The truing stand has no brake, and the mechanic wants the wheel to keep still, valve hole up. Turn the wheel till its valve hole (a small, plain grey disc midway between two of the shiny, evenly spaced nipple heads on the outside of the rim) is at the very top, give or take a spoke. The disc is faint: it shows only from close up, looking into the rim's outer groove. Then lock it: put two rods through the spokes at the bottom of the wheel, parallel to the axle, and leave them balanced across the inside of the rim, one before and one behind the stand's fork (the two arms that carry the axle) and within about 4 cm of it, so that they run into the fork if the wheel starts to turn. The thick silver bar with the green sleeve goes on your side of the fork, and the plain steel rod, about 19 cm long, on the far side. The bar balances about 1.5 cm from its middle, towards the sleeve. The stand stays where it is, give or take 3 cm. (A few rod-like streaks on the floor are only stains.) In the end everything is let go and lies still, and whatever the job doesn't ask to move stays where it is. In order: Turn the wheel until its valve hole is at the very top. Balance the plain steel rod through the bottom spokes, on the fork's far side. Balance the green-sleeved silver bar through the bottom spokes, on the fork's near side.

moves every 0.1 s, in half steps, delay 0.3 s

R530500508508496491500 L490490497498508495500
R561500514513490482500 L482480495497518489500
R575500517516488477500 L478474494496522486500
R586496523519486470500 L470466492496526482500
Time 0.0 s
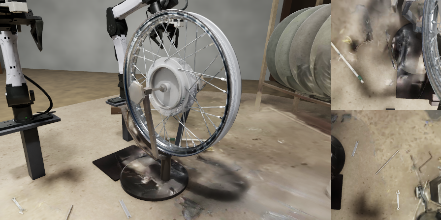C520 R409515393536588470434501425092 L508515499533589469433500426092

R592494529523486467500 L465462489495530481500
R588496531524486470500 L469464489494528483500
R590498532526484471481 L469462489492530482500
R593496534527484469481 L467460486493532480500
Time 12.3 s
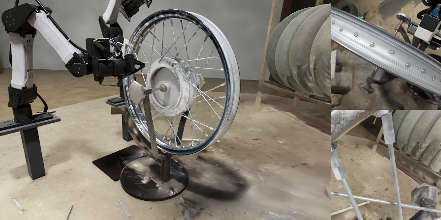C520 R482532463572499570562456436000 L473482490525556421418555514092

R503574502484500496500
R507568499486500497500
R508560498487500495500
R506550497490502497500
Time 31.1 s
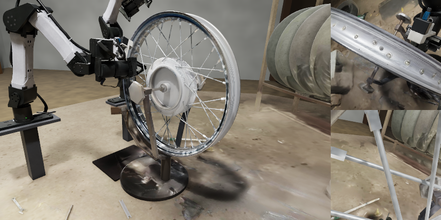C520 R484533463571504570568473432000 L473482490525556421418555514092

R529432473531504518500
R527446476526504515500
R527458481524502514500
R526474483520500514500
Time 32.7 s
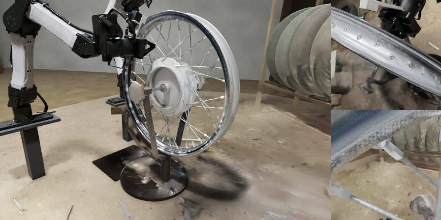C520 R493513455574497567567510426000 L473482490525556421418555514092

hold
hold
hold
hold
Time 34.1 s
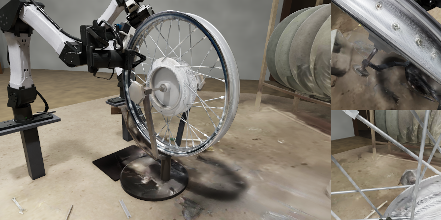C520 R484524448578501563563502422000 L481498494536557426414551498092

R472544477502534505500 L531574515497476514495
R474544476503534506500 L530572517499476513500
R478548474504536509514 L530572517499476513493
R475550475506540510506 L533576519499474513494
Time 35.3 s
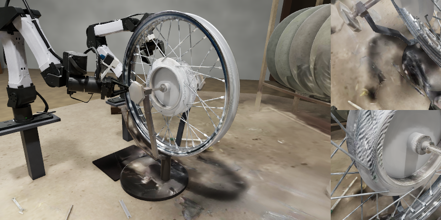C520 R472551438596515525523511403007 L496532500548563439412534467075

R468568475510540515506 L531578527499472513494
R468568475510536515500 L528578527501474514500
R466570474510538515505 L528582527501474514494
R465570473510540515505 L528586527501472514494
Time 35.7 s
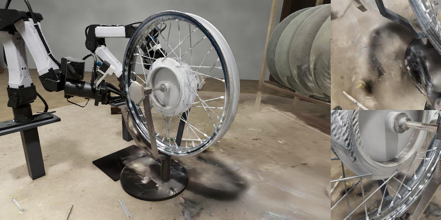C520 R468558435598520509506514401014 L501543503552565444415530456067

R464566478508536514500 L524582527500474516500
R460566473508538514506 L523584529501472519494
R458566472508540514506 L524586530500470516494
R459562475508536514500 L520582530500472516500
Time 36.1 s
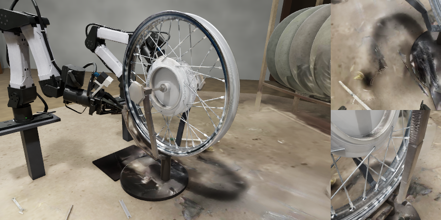C520 R465568432596527493488517402020 L506554506555567450420525446061

R457562474508538514506 L516586532502472517493
R456562473506540513505 L520586534500470516493
R456560477507538511500 L515582534500472516500
R453560473507540511506 L512584536502470517494
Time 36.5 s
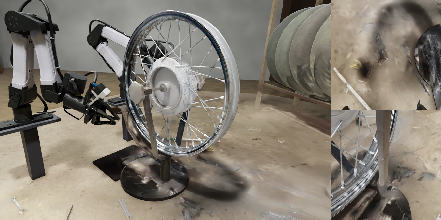C520 R461578428591535478470517406027 L510566509556570456425520436054

R450562471507542511506 L512588536500470516494
R452556475506538510500 L508582534500472516500
R450556474506540510505 L503586539501470519500
R451554472505542507505 L506586538502468517500
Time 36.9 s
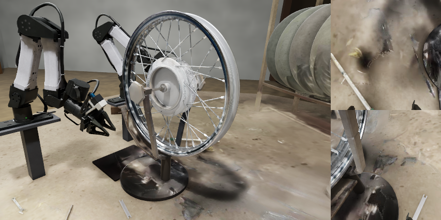C520 R456589424583543464453517413035 L515578512558572462433515427045

R456548473503538506500 L502582538502470517500
R458548472502540504500 L498588540501470519500
R458550472502542504500 L499588543500468516500
R460548477502538504500 L496582539501470519500
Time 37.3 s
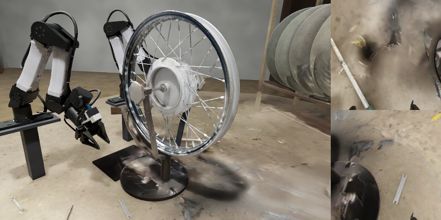C520 R450600421571551451437513423040 L518590516558575469442511419044

R455550474502540504500 L489586540501468519500
R451554472502542504500 L498584540501468514500
R452552475500538504500 L492582539500470516500
R452550475501538503500 L489582540500470516500
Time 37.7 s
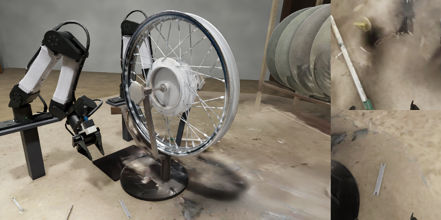C520 R445610417558556440424511436041 L520602521557578476453507412044

R450554474500540504500 L501576539500468512500
R449550476498538503500 L502574538500470512500
R449550473497540501500 L502574538501468510500
R447550472497540501500 L503572539501470507500
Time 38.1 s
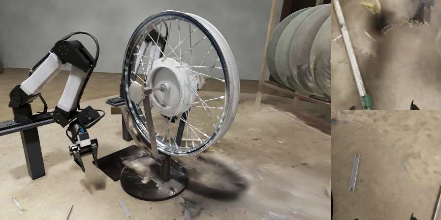C520 R439621413543560433413506450041 L520615525555581482464503407044

R449548473496540502500 L500572537500470509500
R458526476497530498500 L495552529501478507500
R466518479494526494500 L495542525502480505500
R467516481494524499500 L496538523502482504500
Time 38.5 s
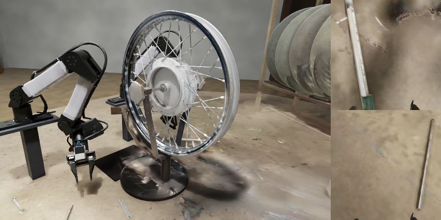C520 R432633411527564428406501465041 L521627530554583488477501403044

R464520482495522502500 L496538523502482505500
R468512484494520499500 L494534522502484505500
R468510484493518501500 L495528520502486504500
R470506488493516501500 L494526519503488502500
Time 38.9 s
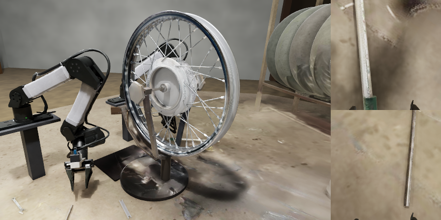C520 R429639408517564425403500477041 L521634532552585491485499401044

R470504488495514502500 L492524518502488504500
R472502489495514502500 L492524518504488505500
R473504487494514503500 L495522518502490504500
R476502489493512501500 L493522517502490504500
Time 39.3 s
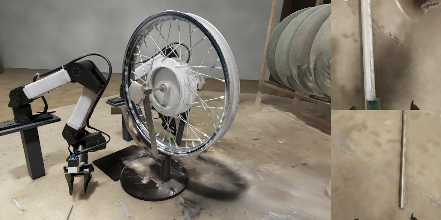C520 R428642407513564425402500483041 L522637533552585493489498401044

R477496492493508501500 L492516514503492502500
R476492493492506502500 L491510511503494502500
R479490493492506502500 L491508511503494502500
R479490493494506503500 L491508511505494503500
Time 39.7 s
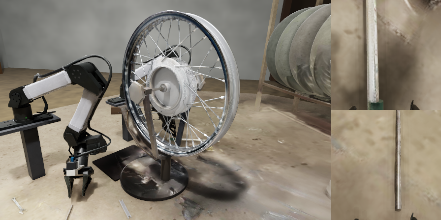C520 R427644406510565424401500487041 L522640535552585494492498400044

R481490494494504503500 L491508508505494503500
R481490494493504501500 L493506508503496502500
R481490496495504502500 L495504504
R483494497
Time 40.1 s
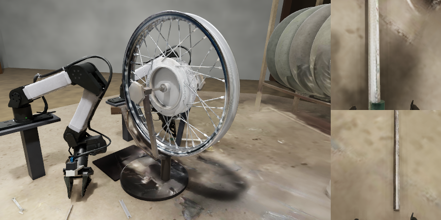C520 R426644406509564424401500488041 L522640535552585495493499400044

R491496500
R496498500
hold
hold
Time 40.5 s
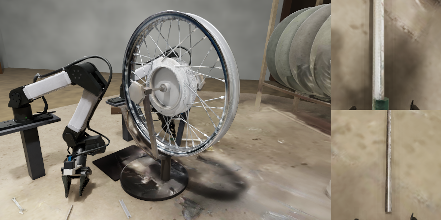C520 R424643405507563422401499489041 L521641536551586497495500400044

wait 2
R500502496498500499500 L504504500499500497495
R501506489 L508508502500500496495
R501508489497500501500 L508510502
R501510487495498504492 L509510505498500495500
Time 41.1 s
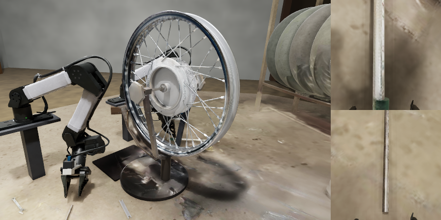C520 R424643405507562422401499490041 L521641536552585497495500400042

R506510485495498502492 L512510507499500493500
R509508484495498502500 L506512506498500495500
R509508484495498502500 L507510504500502496495
R512508484493498501500 L509510505498502495495
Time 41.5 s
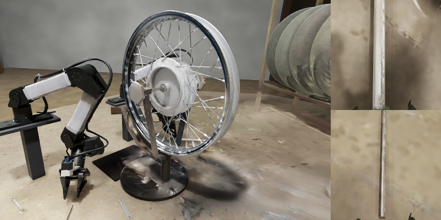C520 R423644404507561421400499491034 L523643537556583498496500400039

R511508485495498502500 L510510506500502496500
R510510487495498502492 L509510505498504495500
R512508484495498502492 L511510501499504493500
R511508485 L509510500498504495500
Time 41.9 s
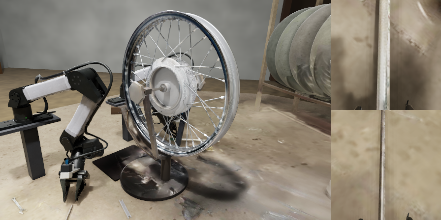C520 R423645402506559420400499491033 L525644537558581498497500400035

R509512489 L504512498
R510516494 L504512498
R509516496 L501514498
R511516497 L499514497
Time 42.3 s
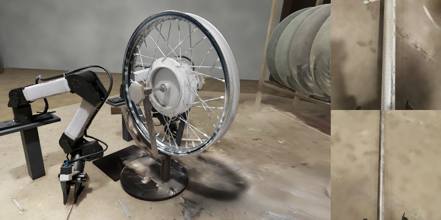C520 R423646400506558419400499492026 L527646538561579499497501400035

R511514497 L500514496
R511516497 L502512497498506499500
R511516497 L502512497498506499500
R511516497 L500512496
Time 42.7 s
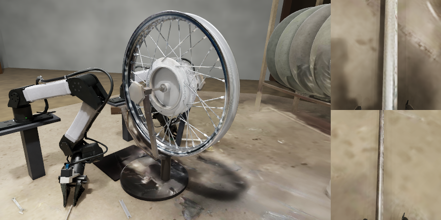C520 R423649400506558419400498491026 L527649539561579499497501400035

R511516497 L500512496
R500500500500500500500 L500500500500500500500
R500500500500500500500 L500500500
hold
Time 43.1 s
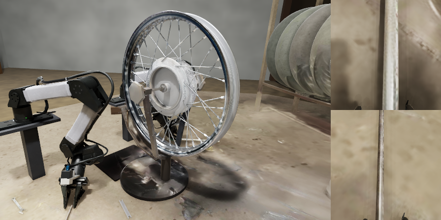C520 R423650399505556417400498492026 L527650539563578499497501400035

L503500499
hold
R503500499503498499474 L504500498497504501465
R503500499504496500474 L504498498496506502465
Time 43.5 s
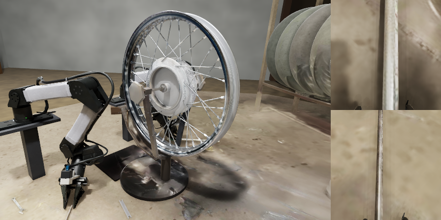C520 R423650399505556417400498492026 L527650539563578499497501400035

R502500501504496500492 L500498500498506503485
R506500501504496500493 L503496499499506502484
R508500502503496499493 L503496499500506500484
R508500502 L503496499
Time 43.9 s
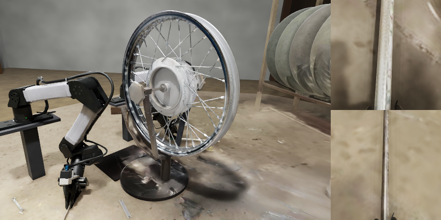C520 R422650399505556417400498492008 L528650539563578498497500400017

R508486502 L501484498
R508470502 L501468498
R508448502 L500444500
R511428497 L501424498
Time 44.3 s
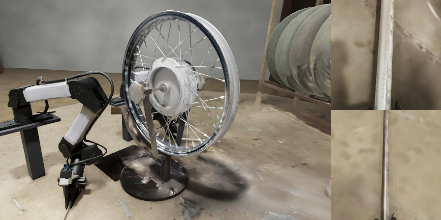C520 R422650399505556417400497492008 L528650539563578498496500400017

R512442495 L513434498501504494490
R510466494 L526450499500504488490
R503486495 L524470498500504491490
R499490497 L517476498499504493490
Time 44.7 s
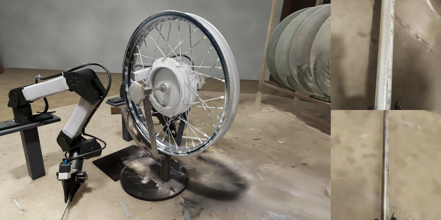C520 R422643400507559419401498490008 L524645539558581498496500400017

R500490496 L520474497500504491490
R500490496 L522472498500504488490
R503488495 L520476497500504491490
R503488495 L513486498498502495490
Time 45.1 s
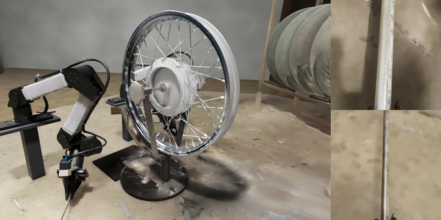C520 R423641399507559419401498490008 L525643539558581498496500400017

R502490497 L505494498
R499494497
R497496498
hold
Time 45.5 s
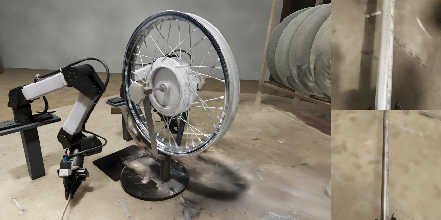C520 R423640399507558419401498490008 L528640539562579497495500400017

hold
hold
hold
hold
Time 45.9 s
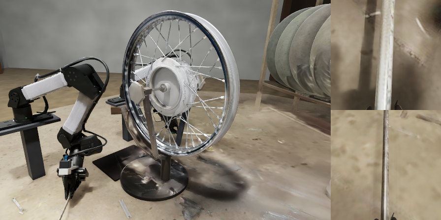C520 R423640399507557418400498491008 L527640538561579497495500400017

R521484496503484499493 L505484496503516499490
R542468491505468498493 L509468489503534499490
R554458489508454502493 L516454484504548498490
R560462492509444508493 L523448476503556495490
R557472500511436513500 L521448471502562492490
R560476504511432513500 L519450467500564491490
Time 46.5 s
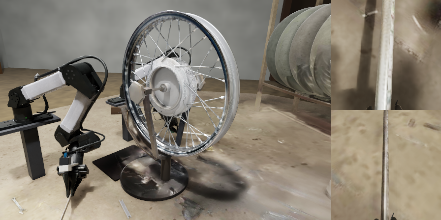C520 R426635397514555418401503485004 L527637539559580493488500401017

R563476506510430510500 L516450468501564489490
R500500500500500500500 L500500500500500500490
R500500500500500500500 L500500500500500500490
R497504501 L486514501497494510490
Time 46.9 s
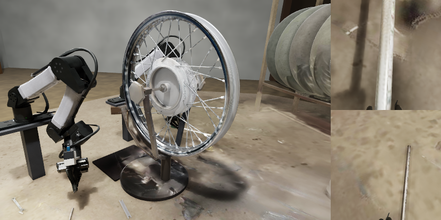C520 R434626393534557425408503460000 L527630536552582476459500409017

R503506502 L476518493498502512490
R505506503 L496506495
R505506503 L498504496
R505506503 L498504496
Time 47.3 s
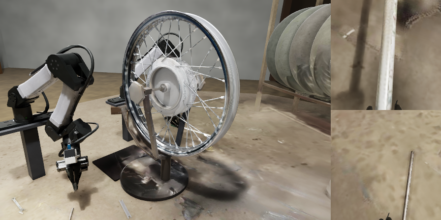C520 R433625393533556424408502462000 L528629537553581477460500408017

R496526516510508503519 L498504496
R485544526517518507519 L498504496
R482552531517528503532 L498504496
R494544531513532494520 L498504496
R503528520508524491509 L499504497
R497530517506520490500 L499504497
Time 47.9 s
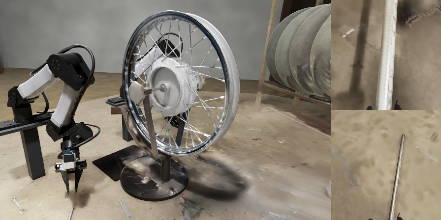C520 R428632396522565427406495467028 L528629537553581477459500409017

R490538517504516493500 L499504497
R483546522504512500500 L499504497
R482538520503508502500 L499502497
R487532515 L499502497
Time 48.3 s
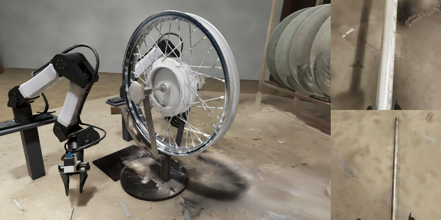C520 R429635398517566427403499477037 L528629537553582477459500409016

R489530515
R489532515
R490530513
R493528512
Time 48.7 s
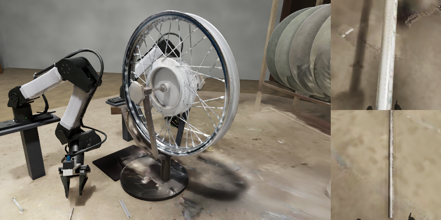C520 R427639401514567427402500481037 L528629537553582477459500409016

R492528514
R492526514
R494522510
R496516507
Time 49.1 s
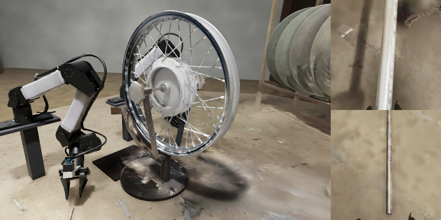C520 R426642402514567427402500481037 L528630536553582476459500409016

R499514506
R496514507
R496514507
R496514507
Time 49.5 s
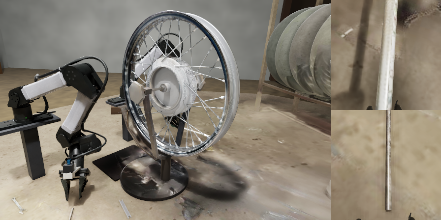C520 R426643402514567427402500481037 L527630536553582476459500409016

R497510505
R499506502
hold
hold
hold
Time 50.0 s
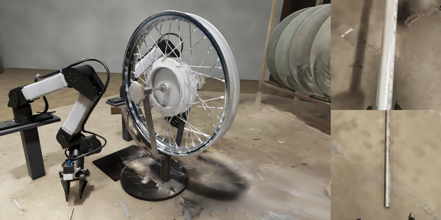C520 R425645403514567427402499481037 L527630536553582476459500409016

hold
R500502496
R501504489497500501500
R500504491
R496506486
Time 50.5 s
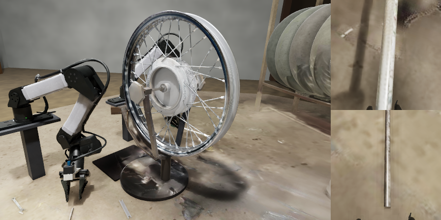C520 R426645403514567427402500481037 L527630536553582476459500409016

R496506482
R495506484498500503500
R495508484497500505493
R496508482497500505493
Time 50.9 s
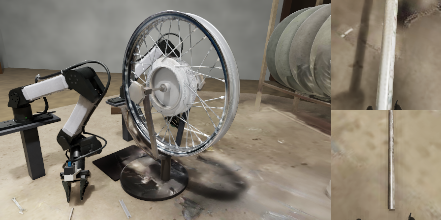C520 R427646402515566426402501481037 L527630536553582476459500409016

R495506484
R495504481495500504500
R495506481495500504500
R492506482497500505500
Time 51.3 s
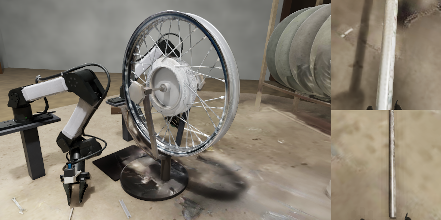C520 R427647401515565426402501481031 L527630536553582476459500409016

R492506482497500505493
R496506479497500505493
R494506483497500505500
R494508487
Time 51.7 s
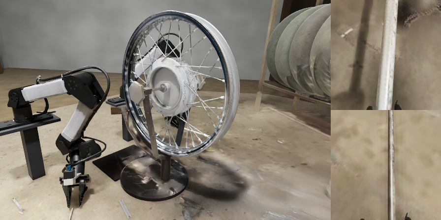C520 R427648399515564424402501481029 L527630536553582476459500409016

R493510492
R493510492
R493508492
R493508492
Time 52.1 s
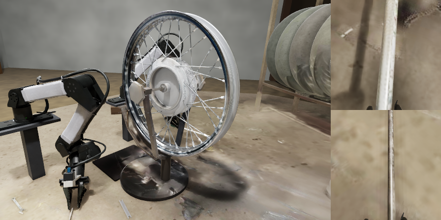C520 R427649397515563424402500481025 L527630536553582476459500409016

R495508493
R492512493
R493514496
R500500500500500500500
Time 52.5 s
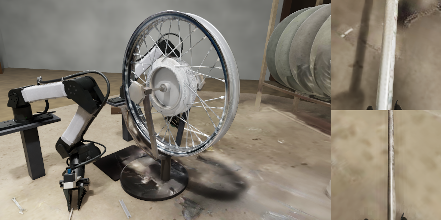C520 R428650397515562423402500481024 L527630536553582476459500409016

R500500500
hold
hold
R492502498502500504495 L502494497500508500490
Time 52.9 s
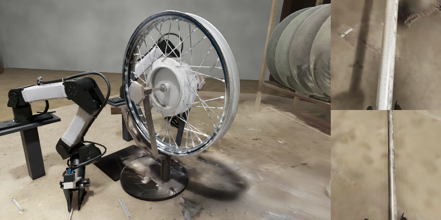C520 R428650396515561422402501482024 L527630536553582476459500409016

R489504496503500506495 L506486494501518498490
R490504497503500506478 L514474492501526494490
R491504500503498506480 L531458494501530487490
R491504500504498505493 L542448499502532480490
R494504499504498505493 L543446497500534479490
R493506501504498505493 L537448496500534479490
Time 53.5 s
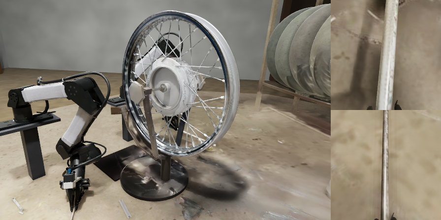C520 R428650396514560422402500482008 L524631534545585471452496412016

R493506501504498505493 L535448495500534479490
R493496501 L535448495500534479490
R494488499 L537448496500534479490
R494474499 L537446496500534479490
